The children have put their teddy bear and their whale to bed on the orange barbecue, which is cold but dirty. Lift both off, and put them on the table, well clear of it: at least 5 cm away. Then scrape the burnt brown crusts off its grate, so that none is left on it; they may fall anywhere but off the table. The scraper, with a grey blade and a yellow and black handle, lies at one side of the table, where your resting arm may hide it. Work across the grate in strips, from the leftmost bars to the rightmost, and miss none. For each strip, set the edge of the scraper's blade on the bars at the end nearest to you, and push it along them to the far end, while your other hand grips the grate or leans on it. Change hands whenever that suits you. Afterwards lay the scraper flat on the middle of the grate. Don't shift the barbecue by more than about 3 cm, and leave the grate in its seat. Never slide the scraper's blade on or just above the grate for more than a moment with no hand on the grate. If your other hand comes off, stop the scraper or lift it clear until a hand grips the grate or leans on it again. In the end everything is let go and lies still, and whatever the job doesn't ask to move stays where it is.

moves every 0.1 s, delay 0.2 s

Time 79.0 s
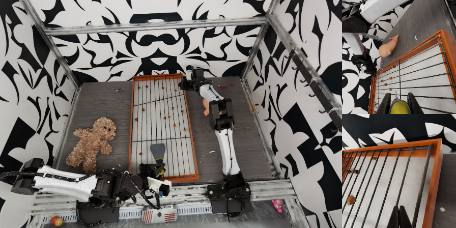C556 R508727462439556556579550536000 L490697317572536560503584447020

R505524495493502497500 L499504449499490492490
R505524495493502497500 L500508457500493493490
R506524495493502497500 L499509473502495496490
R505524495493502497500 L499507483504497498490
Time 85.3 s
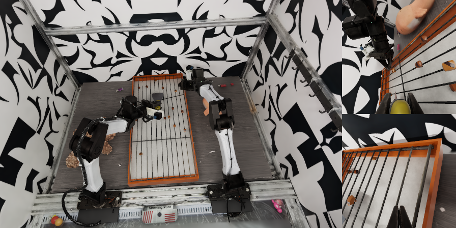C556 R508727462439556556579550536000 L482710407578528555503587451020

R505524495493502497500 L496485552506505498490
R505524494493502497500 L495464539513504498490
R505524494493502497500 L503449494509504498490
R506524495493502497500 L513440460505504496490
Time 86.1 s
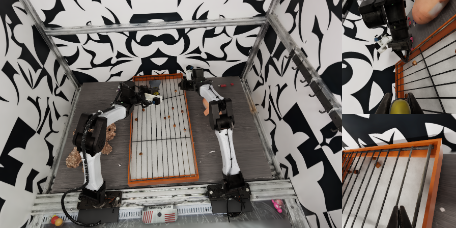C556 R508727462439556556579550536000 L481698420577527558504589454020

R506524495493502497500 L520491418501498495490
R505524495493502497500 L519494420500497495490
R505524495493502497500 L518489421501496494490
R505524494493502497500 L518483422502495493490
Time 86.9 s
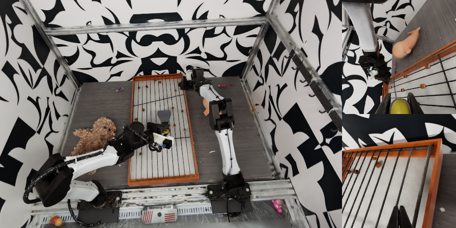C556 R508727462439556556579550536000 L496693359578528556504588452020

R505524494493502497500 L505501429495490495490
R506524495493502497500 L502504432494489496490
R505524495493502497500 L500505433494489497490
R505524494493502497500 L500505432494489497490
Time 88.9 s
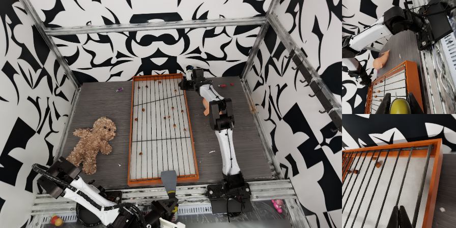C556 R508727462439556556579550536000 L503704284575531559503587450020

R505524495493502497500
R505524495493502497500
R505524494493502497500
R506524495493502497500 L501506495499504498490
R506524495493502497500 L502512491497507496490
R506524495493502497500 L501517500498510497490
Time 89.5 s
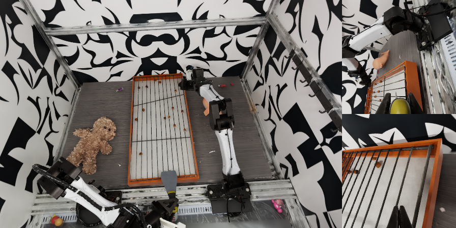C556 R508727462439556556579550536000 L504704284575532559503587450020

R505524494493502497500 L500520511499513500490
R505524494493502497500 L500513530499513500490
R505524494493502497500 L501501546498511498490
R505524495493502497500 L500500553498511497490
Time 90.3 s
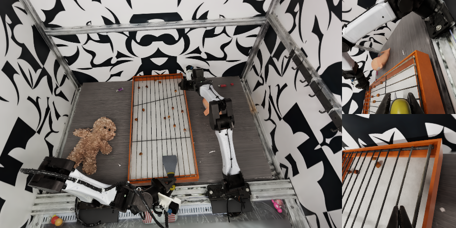C556 R508727462439556556579550536000 L502710308579531554501586449020

R506524495493502497500 L499504539499513498490
R505524494493502497500 L499504540499513498490
R505524494493502497500 L500506542500513499490
R505524494493502497500 L500506545500512499490
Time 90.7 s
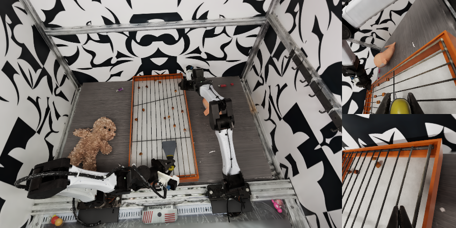C556 R508727462439556556579550536000 L500709328579530553502586448020

R505524495493502497500 L500507549499511500490
R505524495493502497500 L499508551498510500490
R506524495493502496500 L499509552497510500490
R506524495493502497500 L498511551496509500490
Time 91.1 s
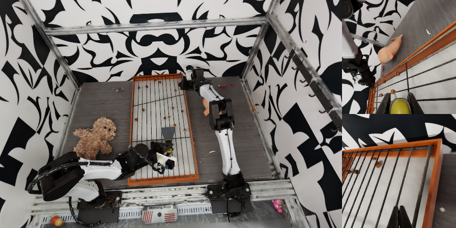C556 R508727462439556556579550536000 L498710349579529553503586449020

R506524495493502497500 L498512551496509501490
R506524495493502497500 L496515552495508501490
R505524494493502497500 L495516553494507501490
R505524494493502497500 L494518553494507501490
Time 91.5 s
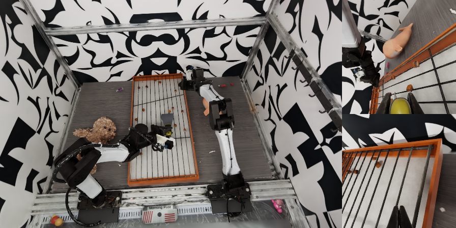C556 R508727462439556556579550536000 L497710371580528553503586450020

R505524494493502497500 L494520553493507502490
R505524494493502497500 L494521553493507502490
R506524495493502497500 L494522552491506502490
R506524495493502497500 L493524552491506502490
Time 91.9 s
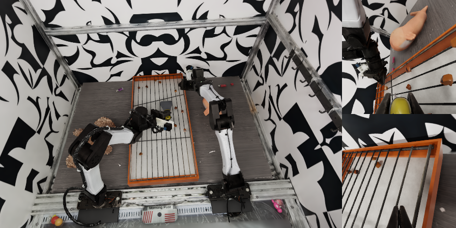C556 R508727462439556556579550536000 L496710395580527554504587450020

R506524495493502497500 L493525552490506502490
R505524494493502497500 L492521554492506501490
R505524494493502497500 L492516555495505501490
R505524494493502497500 L493497546501506501490
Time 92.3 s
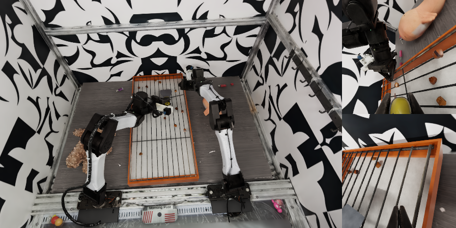C556 R508727462439556556579550536000 L494710417580527554504587451020

R505524494493502497500 L494478537508506500490
R505524494493502497500 L495461494507511499490
R505524494493502497500 L498445458506515498490
R506524495493502497500 L502446426502517498490
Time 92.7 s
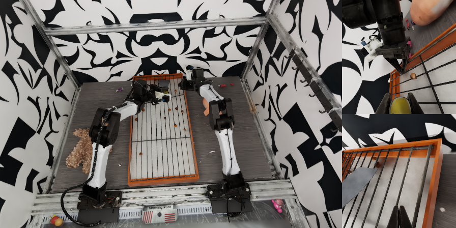C556 R508727462439556556579550536000 L491709435579526555504588453020

R506524495493502497500 L506438410502516496490
R506524495493502497500 L513445406505511495490
R505524494493502497500 L521462403506507495490
R505524494493502497500 L523482403504504496490
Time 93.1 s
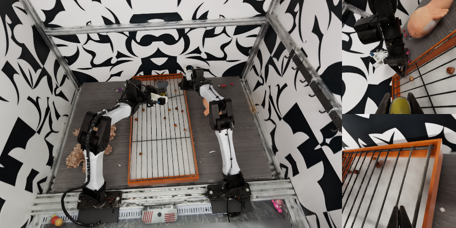C556 R508727462439556556579550536000 L489698418583528549500587451020

R505524494493502497500 L521490409503501496490
R505524495493502497500 L516488414503498496490
R505524495493502497500 L514483417504496495490
R506524495493502497500 L514481418504495494490
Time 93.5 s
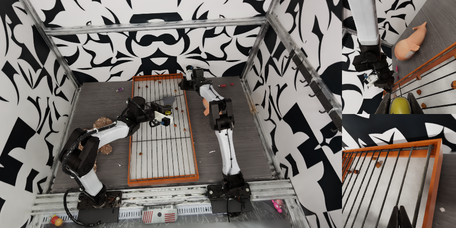C556 R508727462439556556579550536000 L498696385585530544496586448020

R506524495493502497500 L513483420503494493490
R506524495493502497500 L510488421502493494490
R505524494493502496500 L507492422500492494490
R505524494493502497500 L504494423499491494490
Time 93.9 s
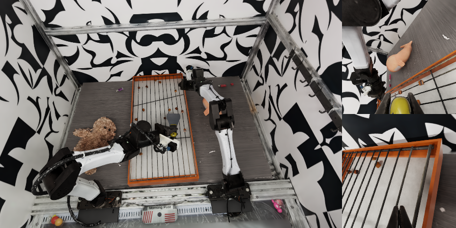C556 R508727462439556556579550536000 L504695355585530544496586449020

R505524494493502497500 L501498424498491495490
R506524495493502497500 L499501425497491496490
R505524495493502497500 L497503427497491497490
R505524494493502497500 L497506431497492497490
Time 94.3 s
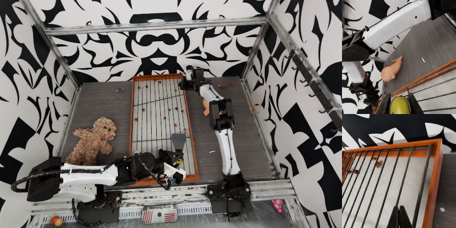C556 R508727462439556556579550536000 L510694323586528543498586449020

R505524494493502497500 L497509434497493497490
R506524495493502497500 L500516447498494498490
R506524495493502497500 L503516456498495498490
R506524495493502497500 L501513474500495499490
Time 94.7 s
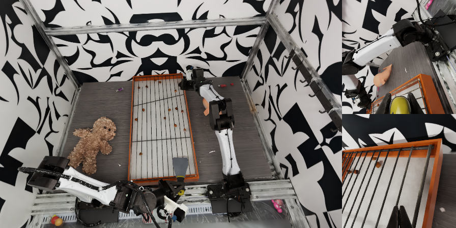C556 R508727462439556556579550536000 L511697297586529542496586448020

R505524494493502497500 L500510483501496499490
R505524494493502497500 L500502494500497498490
R505524494493502497500 L501498499499498498490
R505524495493502497500 L502495501498499497490
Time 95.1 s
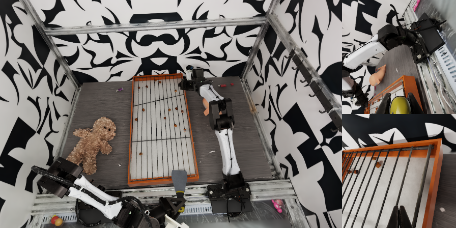C556 R508727462439556556579550536000 L511705284584532544493587451020

R506524495493502497500 L502495500498500497490
R506524495493502497500 L501496499
R506524495493502497500 L501496499
R505524494493502496500 L501496499
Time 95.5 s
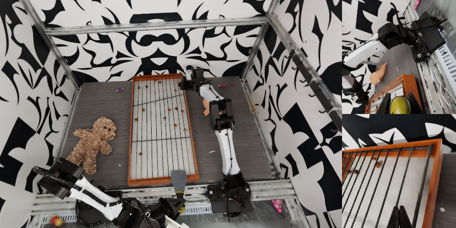C556 R508727462439556556579550536000 L510705284583531546494587451020

R505524494493502497500 L501496499
R505524494493502497500 L501497499
R506524495493502497500 L501497499
R506524495493502497500
R506524495493502497500
R505524494493502497500
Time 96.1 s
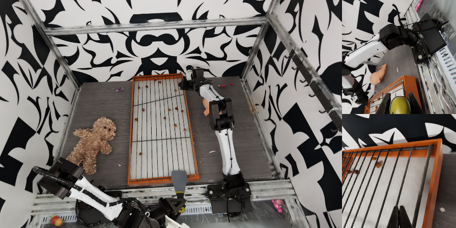C556 R508727462439556556579550536000 L511705284584530545496587450020

R505524494493502497500
R505524494493502497500 L500507496499504499490
R505524494493502497500 L500513493498507497490
R505524494493502497500 L498519504499509499490
R506524495493502497500 L497523516501510502490
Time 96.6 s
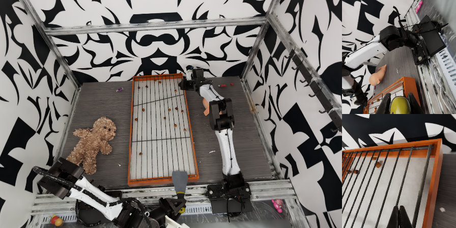C556 R508727462439556556579550536000 L511704283584530545496586449020

R506524495493502497500 L498517536501509502490
R506524495493502497500 L497510547501509501490
R505524494493502497500 L495510554501508502490
R505524494493502497500 L494512552501508503490
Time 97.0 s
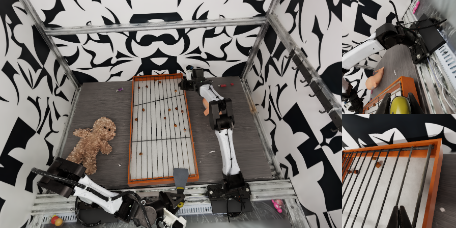C556 R508727462439556556579550536000 L510709291588529539495585448020

R505524494493502497500 L495512548500509503490
R505524494493502497500 L495512547500509503490
R506524495493502497500 L495513547499509504490
R506524495493502497500 L496514548499509504490
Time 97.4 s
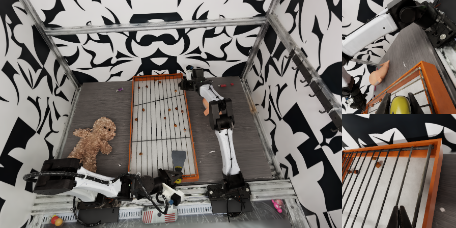C556 R508727462439556556579550536000 L508709314587528540496586448020

R506524495493502497500 L497515548499510504490
R505524494493502497500 L499515551498509504490
R505524494493502497500 L499516553497508504490
R505524494493502497500 L499517553496508504490
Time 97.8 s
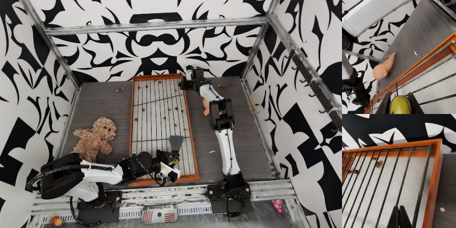C556 R508727462439556556579550536000 L506709335587527540497586449020

R505524494493502497500 L498519553495507504490
R505524494493502497500 L497521555494506504490
R506524495493502497500 L497522554494506504490
R506524495493502496500 L496523555493506505490
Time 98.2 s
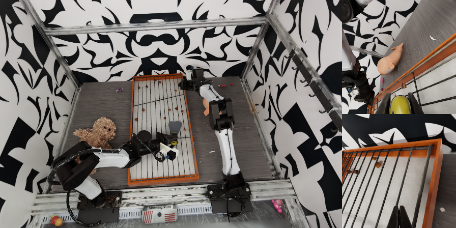C556 R508727462439556556579550536000 L504709355587527540497586449020

R506524495493502496500 L496525555492506505490
R505524494493502497500 L495526555492505505490
R506524495493502497500 L495528554491505504490
R506524495493502497500 L495529554490505505490
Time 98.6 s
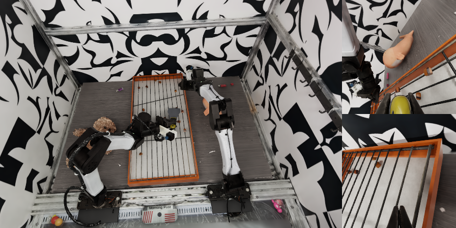C556 R508727462439556556579550536000 L503709380587526541498586449020

R506524495493502497500 L495530555490505505490
R505524494493502496500 L494532555489504505490
R505524494493502497500 L493533554489504504490
R505524494493502497500 L493535554488504504490
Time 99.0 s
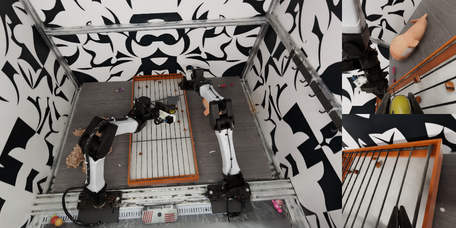C556 R508727462439556556579550536000 L502709400588526540498586449020

R506524495493502497500 L494527555492503503490
R506524495493502497500 L494520555495502503490
R506524495493502497500 L494502543501502502490
R505524494493502497500 L495484533508502501490
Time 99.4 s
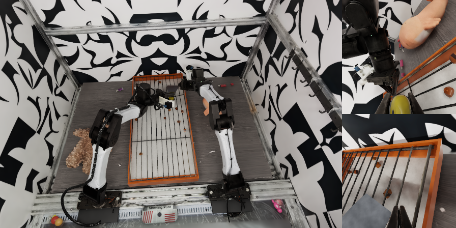C556 R508727462439556556579550536000 L500710425588525541498587450020

R505524494493502497500 L501469495506502500490
R505524494493502496500 L508459466502502499490
R506524495493502496500 L515464435497501500490
R506524495493502497500 L522454420498501498490
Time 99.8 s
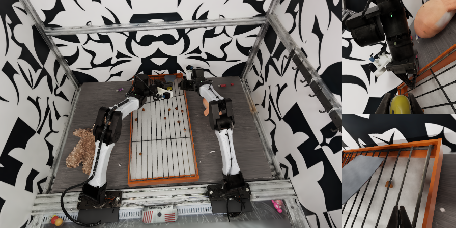C556 R508727462439556556579550536000 L497704435587523544499589455020

R507524495493502497500 L527459412
R506524495493502496500 L526472413503499497490
R505524494493502497500 L521490416501496498490
R505524494493502497500 L518502419499495499490
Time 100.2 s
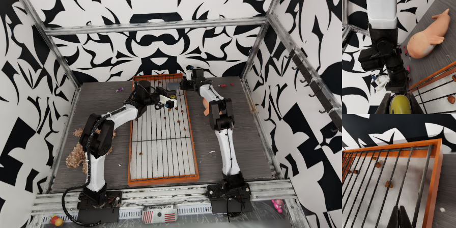C556 R508727462439556556579550536000 L504693409588524541498588453020

R506524495493502496500 L517502421499494498490
R505524494493502497500 L516498422500493498490
R506524495493502497500 L515494423501493497490
R506524495493502497500 L514494423501492497490
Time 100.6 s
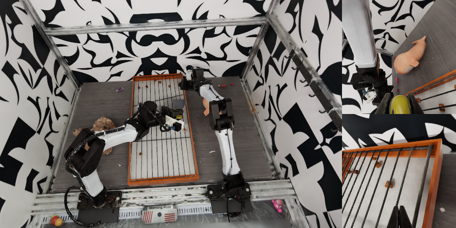C556 R508727462439556556579550536000 L510695382587527541497587450020

R506524494493502497500 L512496424500491497490
R505524494493502497500 L510500425499491498490
R505524494493502497500 L507503425498490499490
R505524494493502497500 L504504426498490499490
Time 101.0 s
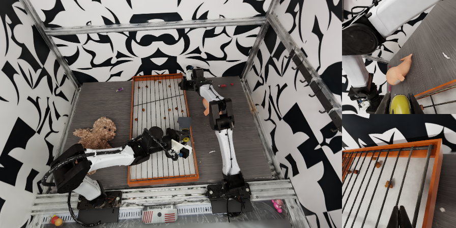C556 R508727462439556556579550536000 L518694348587526541497587450020

R506524495493502497500 L501506426498490500490
R506524495493502496500 L499508426497490501490
R506524494493502497500 L498513430498491501490
R505524494493502497500 L498517434498492501490
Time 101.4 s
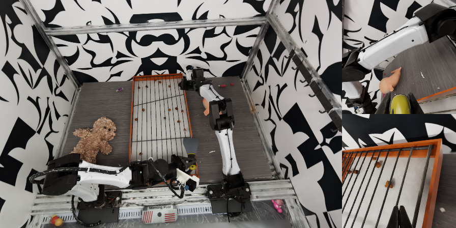C556 R508727462439556556579550536000 L523694317588525540498586449020

R506524495493502497500 L500523448499493502490
R505524494493502496500 L503528457500494503490
R505524494493502496500 L503524474501494503490
R505524494493502497500 L502518481502496502490
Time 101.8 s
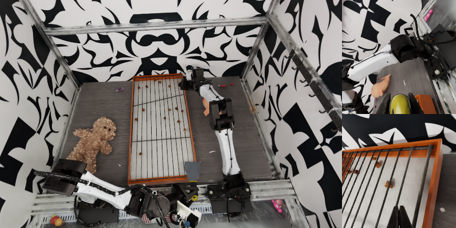C556 R508727462439556556579550536000 L523697292589527538497585448020

R507524495493502497500 L502508492502496501490
R507524495493502497500 L502502497501497500490
R506524494493502496500 L503500501501497499490
R505524494493502497500 L503501501
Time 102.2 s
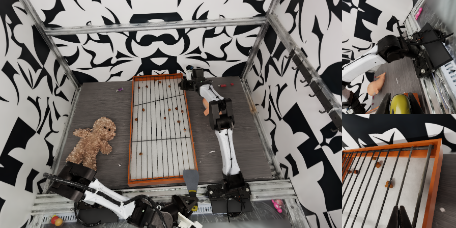C556 R508727462439556556579550536000 L523705285586530541494586449020

R505524494493502497500 L502502500
R506524495493502496500 L502503500
R505524494493502496500 L502503499
R506524495493502497500 L502501499
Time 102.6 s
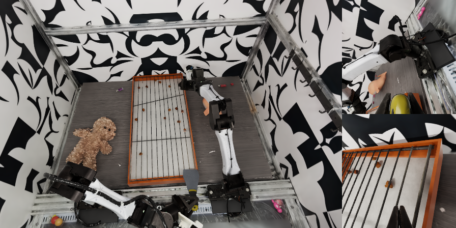C556 R508727462439556556579550536000 L523704285586529542496586449020

R506524495493502497500
R506524495493502497500
R505524494493502497500
R505524494493502497500
